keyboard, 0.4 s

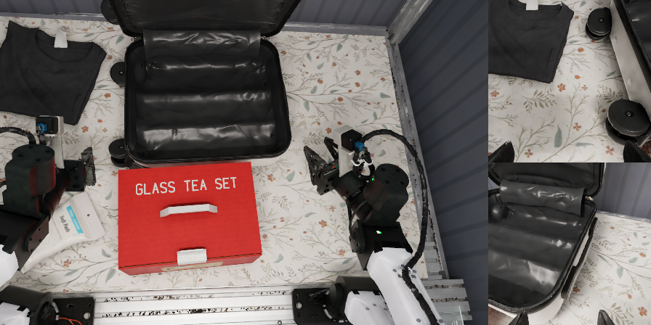R 243 720 319, -45 29 85, 89 5 45, 51. L -262 750 295, -1 60 80, 100 0 2, 83. Camera 886, 11 93 36, 99 -12 0

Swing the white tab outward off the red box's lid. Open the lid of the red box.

R> a42 r24 s28 q13 l1 x1 L> d31 r29 s40 k4 e1 l1 x1
